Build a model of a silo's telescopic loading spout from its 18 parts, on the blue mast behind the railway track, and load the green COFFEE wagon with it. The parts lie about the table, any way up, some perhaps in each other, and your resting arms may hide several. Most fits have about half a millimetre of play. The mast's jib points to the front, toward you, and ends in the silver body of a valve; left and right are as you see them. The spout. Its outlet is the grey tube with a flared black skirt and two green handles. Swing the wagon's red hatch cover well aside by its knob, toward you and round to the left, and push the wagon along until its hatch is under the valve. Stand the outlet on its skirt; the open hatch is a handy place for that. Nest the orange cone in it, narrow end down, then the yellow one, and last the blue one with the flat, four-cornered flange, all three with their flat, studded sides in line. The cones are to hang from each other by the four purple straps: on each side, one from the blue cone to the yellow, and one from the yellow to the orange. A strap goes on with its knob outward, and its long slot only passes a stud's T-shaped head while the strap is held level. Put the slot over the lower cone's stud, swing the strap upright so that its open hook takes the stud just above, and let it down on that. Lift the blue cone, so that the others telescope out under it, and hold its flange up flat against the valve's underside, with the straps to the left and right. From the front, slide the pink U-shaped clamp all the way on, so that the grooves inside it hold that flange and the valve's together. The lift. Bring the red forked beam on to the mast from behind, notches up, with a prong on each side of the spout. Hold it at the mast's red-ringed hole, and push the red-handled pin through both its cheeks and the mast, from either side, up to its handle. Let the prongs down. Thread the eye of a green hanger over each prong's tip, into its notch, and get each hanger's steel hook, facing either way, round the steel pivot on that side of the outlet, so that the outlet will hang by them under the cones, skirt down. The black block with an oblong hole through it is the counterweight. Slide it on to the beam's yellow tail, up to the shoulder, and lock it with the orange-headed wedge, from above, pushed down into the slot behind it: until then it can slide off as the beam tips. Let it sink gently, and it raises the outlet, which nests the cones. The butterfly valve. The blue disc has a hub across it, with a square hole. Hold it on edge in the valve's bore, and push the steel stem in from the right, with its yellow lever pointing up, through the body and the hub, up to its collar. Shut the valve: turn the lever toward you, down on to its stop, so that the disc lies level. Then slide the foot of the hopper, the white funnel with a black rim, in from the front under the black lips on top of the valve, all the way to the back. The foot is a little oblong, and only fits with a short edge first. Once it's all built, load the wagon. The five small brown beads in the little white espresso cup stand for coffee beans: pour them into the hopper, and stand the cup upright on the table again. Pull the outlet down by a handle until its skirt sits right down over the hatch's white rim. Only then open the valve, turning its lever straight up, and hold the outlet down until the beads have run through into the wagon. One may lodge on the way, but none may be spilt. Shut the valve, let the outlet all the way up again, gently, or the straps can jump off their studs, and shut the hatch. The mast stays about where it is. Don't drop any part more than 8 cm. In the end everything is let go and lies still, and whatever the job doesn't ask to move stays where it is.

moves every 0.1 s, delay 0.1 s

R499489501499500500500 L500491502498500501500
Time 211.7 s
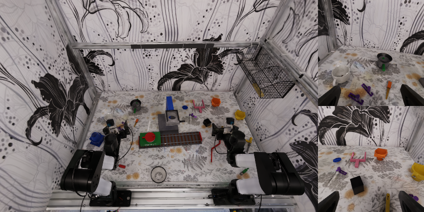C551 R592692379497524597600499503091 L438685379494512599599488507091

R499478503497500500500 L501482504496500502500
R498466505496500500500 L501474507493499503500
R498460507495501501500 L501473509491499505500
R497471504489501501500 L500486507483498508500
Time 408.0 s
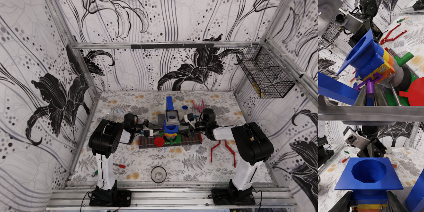C551 R522686368401513499499500600053 L502689371600507504498571430011

R501510499495501498490 L501505500
R501511499495501498490 L501504499
R501511499495501498490 L502503499
R501510499495501498490 L502502499
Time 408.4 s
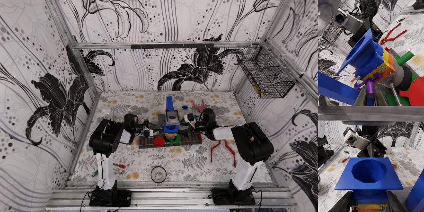C551 R522686368401513499499500600053 L502689371600507504498572431011

R501510499495501498490 L502502499
R501510499495501498490 L502501499
R501511499495501498490 L502501498
R501510499495501498490 L502501498
R501510499495501498490 L502502498
R501510499495501498490 L502501498
R501510499495501498490 L502501498
R501511499495501498490 L502501498
R501510499495501498490 L502501498
R501510499495501498490 L502501498
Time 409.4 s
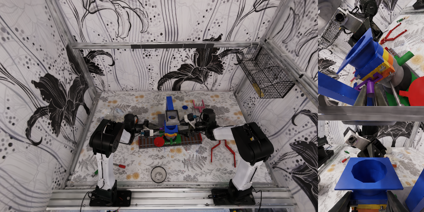C551 R522686368401513499499500600053 L502689371600507504498571430011

R501511499495501498490 L501501499
R501510499495501498490 L501500499
R500510499495501498490 L496499502
R500510499495501498490 L496499502
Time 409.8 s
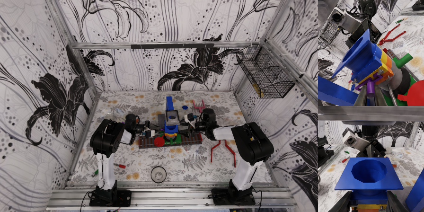C551 R522686368401513499499500600053 L504690370600508503497570429011

R500510499495501498490 L496499502
R500511499495501498490 L496499502501500498490
R500510499495501498490 L497499501
R500510499495501498490 L499499500501501497490
R500510499495501498490 L499499499500501497490
R500510499495501498490 L500499499500501497490
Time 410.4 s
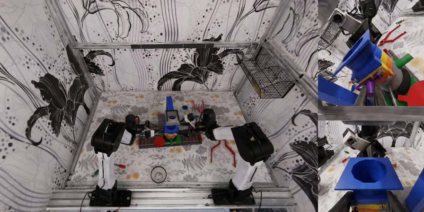C551 R522686368401513499499500600053 L504690370600506503498570429011

R500510499495501498490 L500499499500501497490
R500510499495501498490 L500499499500501497490
R500511499495501498490 L500499499500501496490
R500511499495501498490 L501499499500501496490
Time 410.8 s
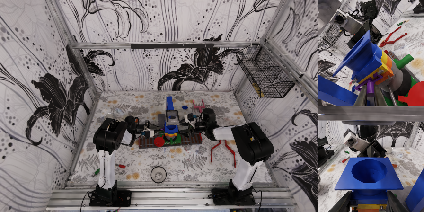C551 R522686368401513499499500600053 L504690370600503502500570429011

R500510499495501498490 L501498498494501497490
R500510499495501498490 L500498499488501499490
R500510499495501498490 L500497500482500500490
R500510499495501498490 L500497500480500500490
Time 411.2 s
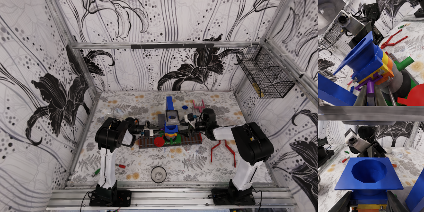C551 R522686368401513499499500600053 L504690370600501502501566425011

R500510499495501498490 L500497500478500500490
R500510499495501498490 L499497500476500501490
R500510499495501498490 L499496500475500501490
R500510499495501498490 L499497500475501502490
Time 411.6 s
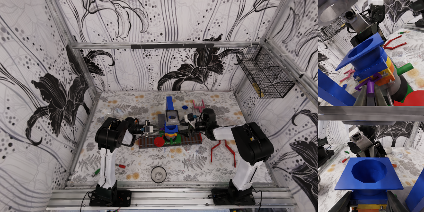C551 R522686368401513499499500600053 L504689370600501502501551414011

R500510499495501498490 L500497499475501502490
R500510499495501498490 L500497499476501502490
R500510499495501498490 L500497499478501502490
R500510499495501498490 L500497499480501502490
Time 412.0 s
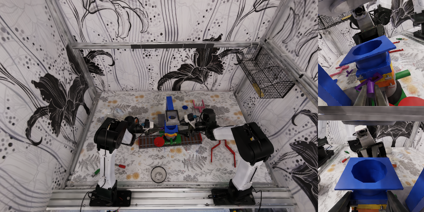C551 R522686368401513499499500600053 L504689371600502502501532405011

R500510499495501498490 L500497499482501503490
R500510499495501498490 L500497499484501503490
R500510499495501498490 L499497499485502503490
R500510499495501498490 L499497499487502502490
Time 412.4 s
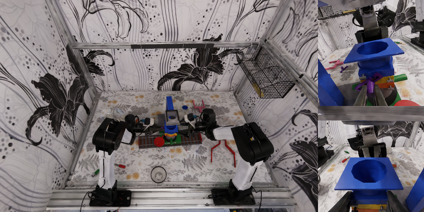C551 R522686368401513499499500600053 L504689371600504501500516401011

R500510499495501498490 L500498499488502502490
R500510499495501498490 L500498498488502502490
R500511499495501498490 L500497498489501503490
R500510499495501498490 L500497498489501503490
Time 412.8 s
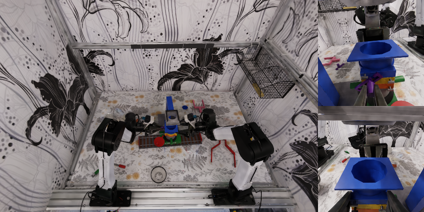C551 R522686368401513499499500600053 L504689372600505499499506400011

R500510499495501498490 L500497499489502503490
R500510499495501498490 L500497499490502502490
R500510499495501498490 L500497499490502502490
R500510499495501498490 L500497498490501502490
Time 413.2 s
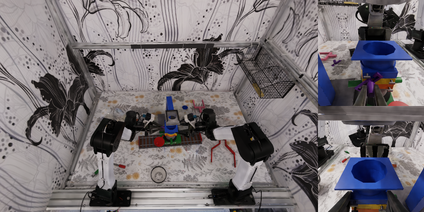C551 R522686368401513499499500600053 L504689372600507497498496400011

R500510499495501498490 L499496498488501501490
R500511499495501498490 L499495499485501501490
R500510499495501498490 L499495498488501500490
R500510499495501498490 L500496497492501500490
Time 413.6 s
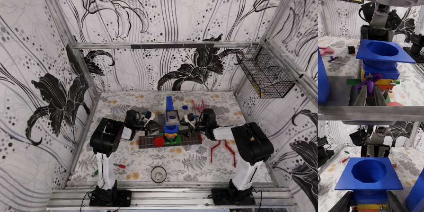C551 R522686368401513499499500600053 L504689373600508497498484401011

R500510499495501498490 L500496497496501500490
R500510499495501498490 L500496497
R500511499495501498490 L500496498
R500510499495501498490 L500496498
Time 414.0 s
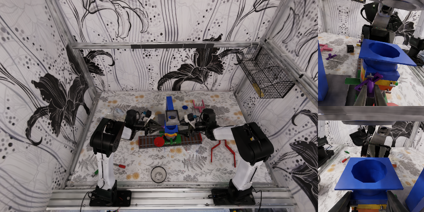C551 R522686368401513499499500600053 L504689373600508496498479402011

R500510499495501498490 L500496498
R500510499495501498490 L500496498
R500511499495501498490 L500496498
R500510499495501498490 L500497498
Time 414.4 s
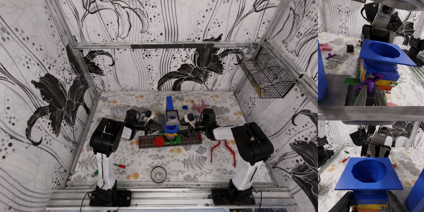C551 R522686368401513499499500600053 L504689373600508496498478402011

R500510499495501498490 L500497498
R500510499495501498490 L500497498
R500510499495501498490 L500497498
R501510499495501498490 L499497498
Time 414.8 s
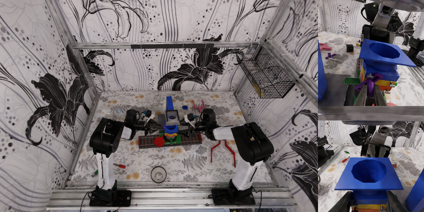C551 R522686368401513499499500600053 L504689373600509496498477403011

R500510499495501498490 L499498499
R500510499495501498490
R500510499495501498490
R500510499495501498490
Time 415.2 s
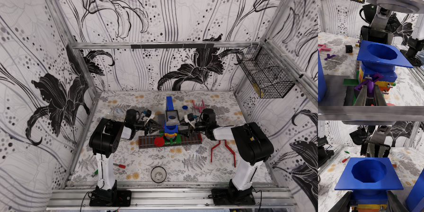C551 R522686368401513499499500600053 L504688372600508495497478403011

R501510499495501498490 L500500500499500500490
R500510499495501498490 L500500501497500500490
R500510499495501498490 L500501501495500501490
R500510499495501498490 L500501501494501501490
R500510499495501498490 L500501502492501501490
R500510499495501498490 L500501502491501501490
R500510499495501498490 L500501502490501501490
R500510499495501498490 L501501502489501502490
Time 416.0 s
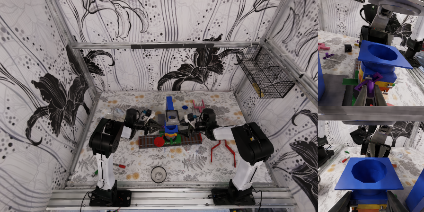C551 R522686368401513499499500600053 L504688372599508494496474403011

R500510499495501498490 L501501502489501502490
R501510499495501498490 L500501502489501502490
R500510499495501498490 L500501503491500501490
R500510499495501498490 L500502502491500501490
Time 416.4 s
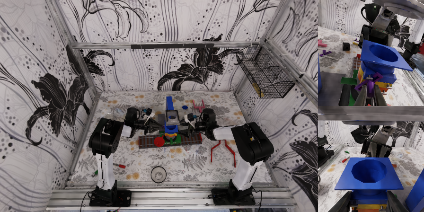C551 R522686368401513499499500600053 L504688372599509492495468405011

R501510499495501498490 L500502502492500501490
R501510499495501498490 L500502502492500501490
R500510499495501498490 L501503502492500501490
R500510499495501498490 L501503502491500501490
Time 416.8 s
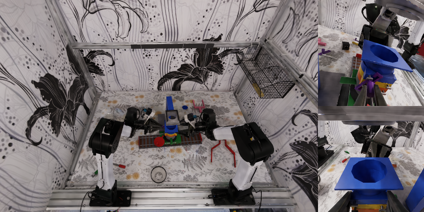C551 R522686368401513499499500600053 L504688372599509492495465406011

R500510499495501498490 L501503502491500501490
R501510499495501498490 L500503502491500501490
R500510499495501498490 L500503502491500501490
R500510499495501498490 L500504502491500501490
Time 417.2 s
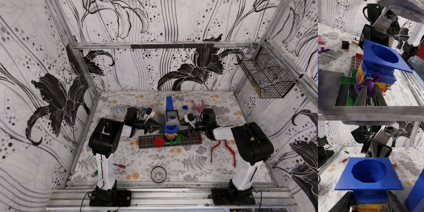C551 R522686368401513499499500600053 L504688372599509492496462408011

R500510499495501498490 L501504502492500501490
R501510499495501498490 L501504502493501501490
R500510499495501498490 L501503502494501501490
R500510499495501498490 L500504502495500500490
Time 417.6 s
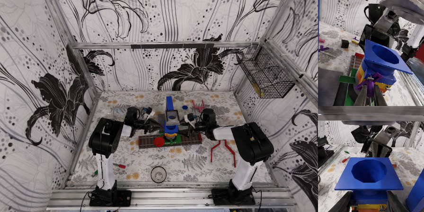C551 R522686368401513499499500600053 L504688372599509491496458409011

R500510499495501498490 L500504502497500500490
R500510499495501498490 L500504501
R501510499495501498490 L501504501
R501510499495501498490 L501503501
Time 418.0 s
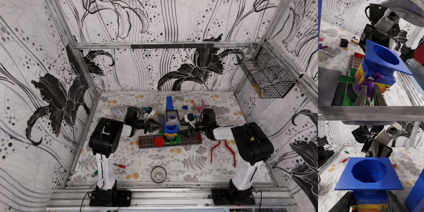C551 R522686368401513499499500600053 L504688373599509490495455411011

R500510499495501498490 L500503501
R500510499495501498490 L500503502
R500510499495501498490 L500503501
R501510499495501498490 L500503501
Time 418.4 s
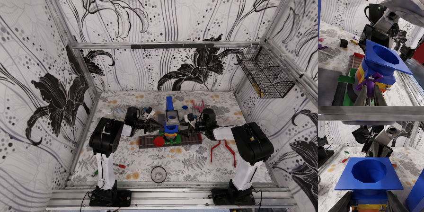C551 R522686368401513499499500600053 L504688373599508490495456411011

R500510499495501498490 L500502501
R500510499495501498490 L500502501
R501510499495501498490 L500502501
R500510499495501498490 L500502501
R500510499495501498490 L500502501
R501510499495501498490
R501510499495501498490
R500510499495501498490
R500510499495501498490
R501510499495501498490 L500500501496499501490
R500510499495501498490 L500499502492499501490
R501510499495501498490 L500499502489499502490
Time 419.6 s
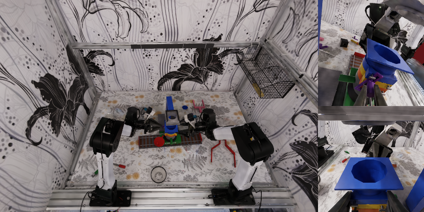C551 R522686368401513499499500600053 L504688373599508490495455411011

R501510499495501498490 L500498502487499502490
R500510499495501498490 L500498502486499502490
R500510499495501498490 L500498502485498502490
R500510499495501498490 L500499502485498502490
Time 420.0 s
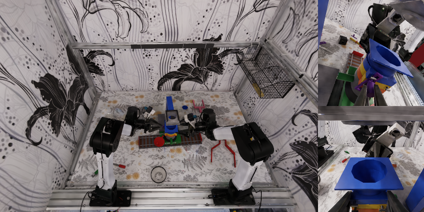C551 R522686368401513499499500600053 L504688373599508489496446416011

R501510499495501498490 L500499503486499501490
R500510499495501498490 L500499503486499501490
R500510499495501498490 L501499502487500501490
R501510499495501498490 L501499502487500501490
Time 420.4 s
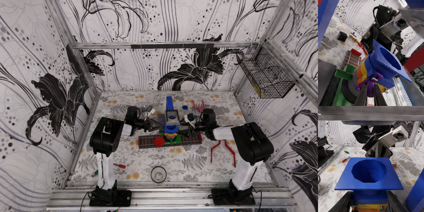C551 R522686368401513499499500600053 L504688373599508489497434425011

R500510499495501498490 L501498502488500500490
R500510499495501498490 L500498502491500500490
R500510499496501498490 L501498502495500500490
R500510499496501498490 L500500501
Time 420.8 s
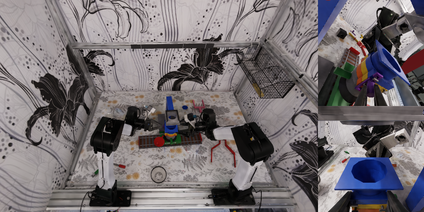C551 R522686368401513499499501600053 L504688373599508489498427431011

R500510498496501498490 L500501501
R500510498496501498490 L500502501499500500490
R500510498496501498490 L500504501
R500510498496501498490 L501505500500500500490
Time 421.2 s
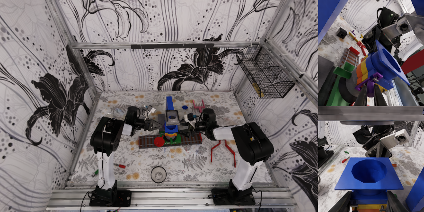C551 R522686368401513499499501600053 L504688373599507489498427432011

R500510498496501498490 L500506500
R500510498496501498490 L500506500
R501510498496501498490 L500505501
R501510498496501498490 L500504500
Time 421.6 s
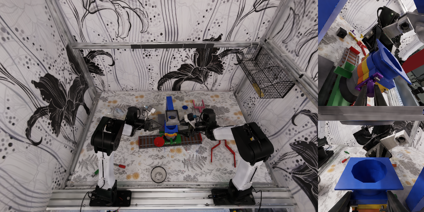C551 R522686368401513499499501600053 L504689373599507488497427432011

R500510498496501498490 L500503501
R500510498496501498490 L500503501
R500510498496501498490 L500503500
R501510498496501498490 L500502501
R500510498496501498490 L500502501
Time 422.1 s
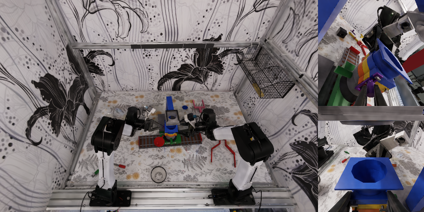C551 R522686368401513499499501600053 L504689373599507488497427432011

R500510498496501498490 L500502500
R500510498496501498490 L500502500
R500510498496501498490
R501510499496501498490
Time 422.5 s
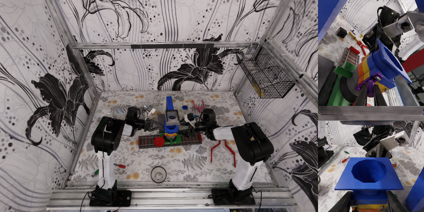C551 R522686368401513499499501600053 L504689373599507488497427432011

R501510499496501498490
R500510498496501498490
R500510498496501498490
R500510498496501498490 L500501500500500500514
R500510498496501498490 L500501500500500500512
R500510499496501498490 L500501499500500500510
R500510499496501498490 L500496499
R500510498496501498490 L500496499
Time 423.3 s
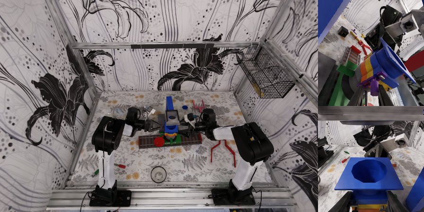C551 R522686368401513499499501600053 L504691374599508489498426433023

R500510498496501498490 L500496500
R500510499496501498490 L494496500
R500510498496501498490 L489495501
R500510498496501498490 L490495500
R500510498496501498490 L487494502
R501510499496501498490 L486492503
R501510499496501498490 L485491505
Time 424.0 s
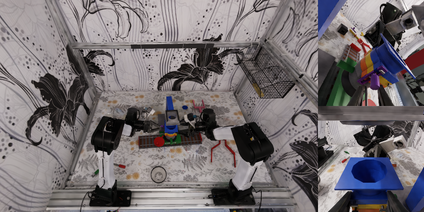C551 R522686368401513499499501600053 L502692373599508488497425434023

R501510499496501498490 L485489506503499499500
R501510498496501498490 L485488507504499499500
R501510498496501498490 L487485506505501498500
R501510498496501498490 L491482504507502498500
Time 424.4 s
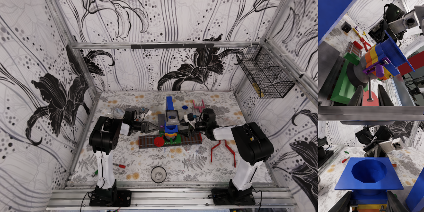C551 R522686368401513499499501600053 L498695373599509490500422437023

R501510498496501498490 L495480503507503497500
R501510499496501498490 L496480501507503497500
R501510499496501498490 L497479500507503497500
R501510499496501498490 L497478500507503496500
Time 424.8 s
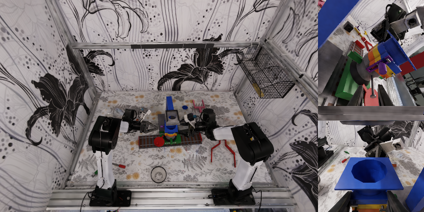C551 R522686368401513499499501600053 L497695374599510490501422437023

R501510498496501498490 L498478501507502496500
R501510499496501498490 L498479502507502496500
R501510499496501498490 L499486501505502497500
R501510498496501498490 L500493501503501498500
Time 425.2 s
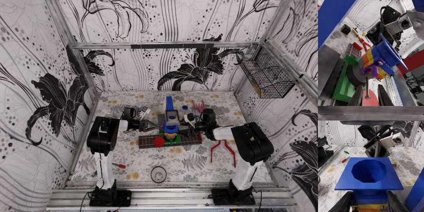C551 R522686368401513499499501600053 L496691374599508489499426433023

R501510499496501498490
R501510499496501498490
R501510499496501498490
R501510499496501498490 L500503499
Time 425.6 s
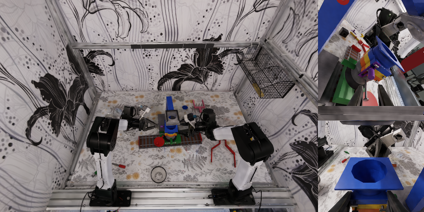C551 R522686368401513499499501600053 L496689375599507488497428431023

R501510499496501498490 L500503498
R501510499496501498490 L500504498
R501510499496501498490 L500503499
R501510499496501498490
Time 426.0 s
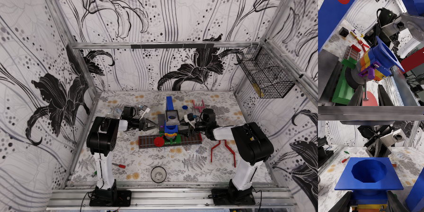C551 R522686368401513499499501600053 L496689374599507488497427432023

R501510498496501498490
R501510499496501498490
R501510499496501498490 L497508505503498507500
R501510499496501498490 L494514511506496514500
